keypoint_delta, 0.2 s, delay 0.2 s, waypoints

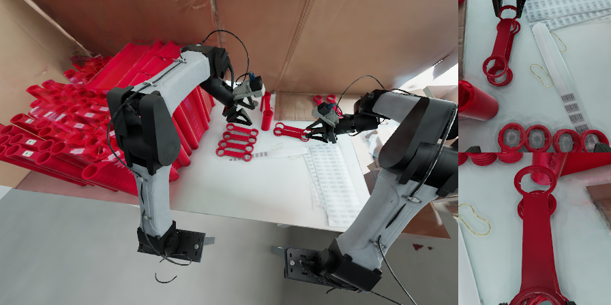R 280 504 369, -76 59 26, 34 2 94, 37. L 43 392 372, 72 68 -17, -22 -2 -98, 74. Camera 551, -7 87 50, 100 8 0

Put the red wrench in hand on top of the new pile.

R501518508512502530486500461 L499500499500501497501501506
